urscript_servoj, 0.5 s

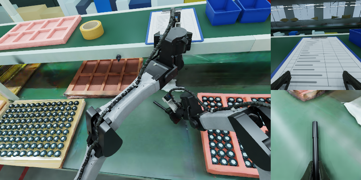R joints 28 124 66 18 -18 -14, 439 -12 14, 50 62 -61, 77 -63 -1, 12. L joints -41 135 140 -6 -42 2, 562 -22 388, 100 2 -1, 2 -100 -5, 93. Camera -1 5 708, 63 19 -75, 12 -98 -15
servoj([0.4966, 2.1591, 1.1506, 0.3142, -0.3069, -0.2360]) # right
rq_move(222) # right
servoj([-0.7079, 2.3518, 2.4465, -0.1041, -0.7288, 0.0389]) # left
rq_move(2) # left

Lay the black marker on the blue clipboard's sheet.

rq_move(228) # right
servoj([-0.6853, 2.4295, 2.5628, -0.1739, -0.7007, 0.0354]) # left
rq_move(1) # left
